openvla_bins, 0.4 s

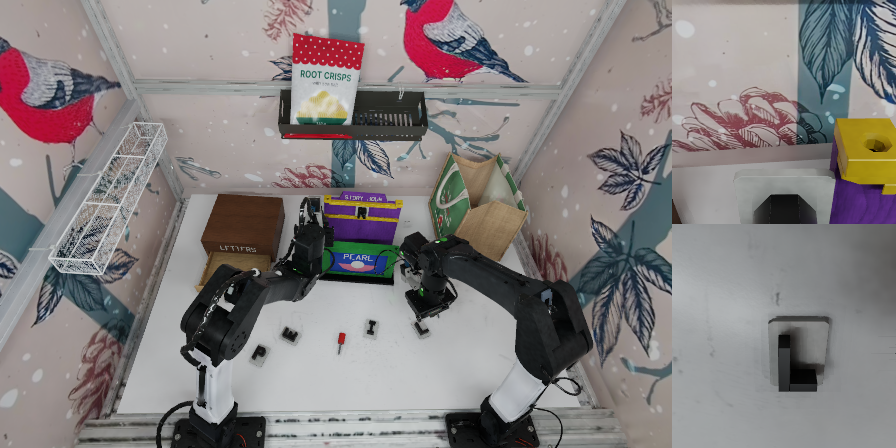R 226 233 887, 3 72 69, 92 -29 27, 29. L -52 -25 962, 5 -68 73, 100 6 -2, 23. Camera 919, 2 -63 -78

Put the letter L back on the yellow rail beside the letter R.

128 145 146 125 130 127 79 127 129 123 130 129 127 0
